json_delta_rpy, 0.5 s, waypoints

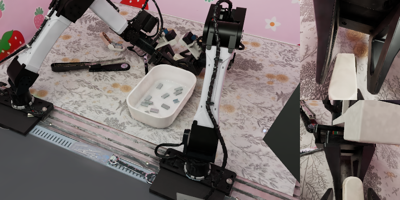R 418 -78 45, 12 94 -32, 98 -6 21, 43. L 422 -53 13, 8 -88 -47, -100 -7 -2, 26. Camera -535 -444 795, 65 34 -69, 45 -89 -2

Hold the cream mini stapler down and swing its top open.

{"right": {"position": {"x": 3.1, "y": 0.0, "z": -3.6}, "rotation": {"roll": -0.9, "pitch": -0.6, "yaw": -1.7}, "grip": 0.44}, "left": {"position": {"x": -0.1, "y": 0.1, "z": -0.1}, "rotation": {"roll": 0.0, "pitch": 0.0, "yaw": -0.1}, "grip": 0.00}}
